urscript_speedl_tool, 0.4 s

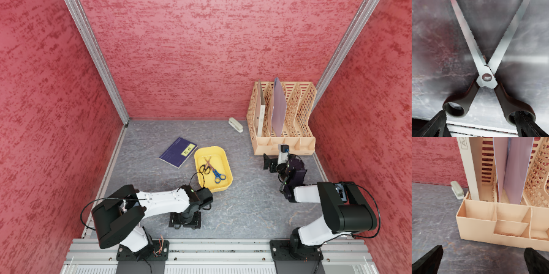R 346 773 519, -10 28 95, 99 -3 11, 92. L -85 871 221, -14 99 -9, 99 13 -2, 80. Camera 892, 1 78 63, 100 -1 0

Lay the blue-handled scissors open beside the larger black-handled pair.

speedl(in_tool([0.000, 0.000, 0.000, 0.00, 0.00, 0.00]), a=5) # right
rq_move(1) # right
speedl(in_tool([0.052, 0.038, -0.184, -0.28, 0.07, -0.38]), a=5) # left
rq_move(82) # left
